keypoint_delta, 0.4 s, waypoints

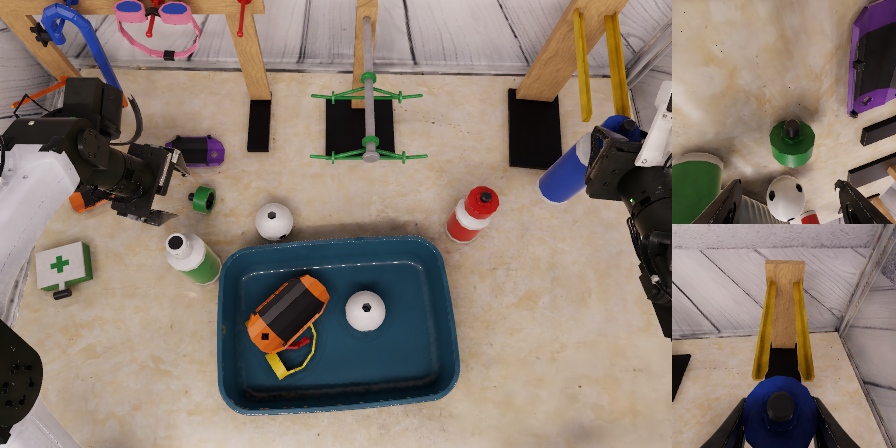R 360 503 298, 8 41 91, 99 2 -10, 46. L -259 669 293, 30 94 17, 26 -25 93, 71. Camera 754, 0 94 34, 100 0 0

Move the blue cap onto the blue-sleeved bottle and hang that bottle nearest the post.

R504504516515502497485503499 L500500500
